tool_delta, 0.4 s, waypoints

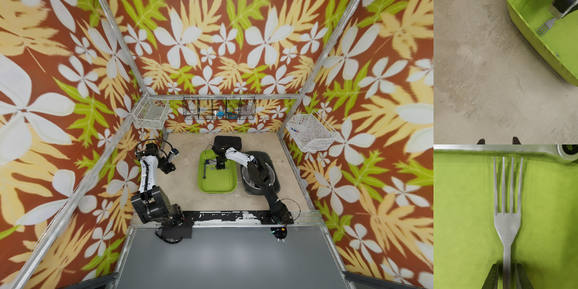R 6 874 469, -23 97 -1, -4 0 100, 18. L -295 721 386, 24 93 27, 76 -1 -65, 28. Camera 893, 0 78 63, 100 0 0

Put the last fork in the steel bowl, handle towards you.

R504499429502499502482 L500500500500500500499
